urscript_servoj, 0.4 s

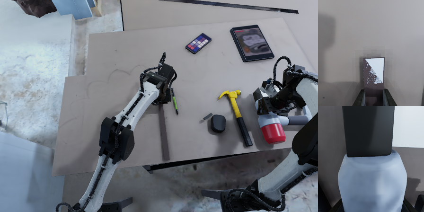R joints -27 117 90 -66 0 -26, 335 -467 59, -4 2 -100, 0 -100 -2, 60. L joints -34 153 143 -69 -3 -35, 461 -2 20, 18 -6 -98, 1 -100 6, 21. Camera 80 26 791, 42 -2 -91, -10 -100 -2
servoj([-0.4654, 2.0397, 1.5739, -1.1478, -0.0015, -0.4601]) # right
rq_move(93) # right
servoj([-0.5956, 2.6757, 2.4914, -1.2091, -0.0490, -0.6022]) # left
rq_move(198) # left

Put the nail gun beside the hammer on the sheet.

servoj([-0.4668, 2.0494, 1.5454, -1.0857, 0.0019, -0.4617]) # right
rq_move(46) # right
servoj([-0.5960, 2.6662, 2.4766, -1.1560, -0.0419, -0.6039]) # left
rq_move(148) # left
